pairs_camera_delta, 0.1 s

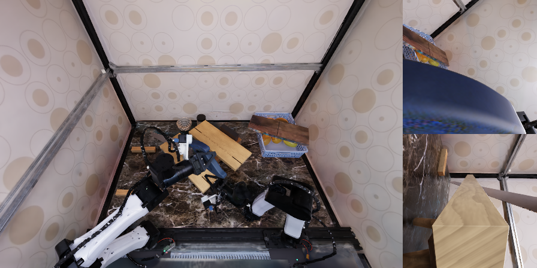R 29 214 805, -78 -48 40, 0 -64 -77, 19. L 35 78 614, 85 -39 34, 31 -13 -94, 28. Camera 891, -1 -65 -76

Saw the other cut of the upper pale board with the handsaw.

R: position x=+0 y=+2 z=+3 rotation rx=-0.7 ry=+1.0 rz=-1.0 grip=-19 | L: position x=+9 y=+6 z=+0 rotation rx=-2.9 ry=-2.9 rz=-2.5 grip=-28
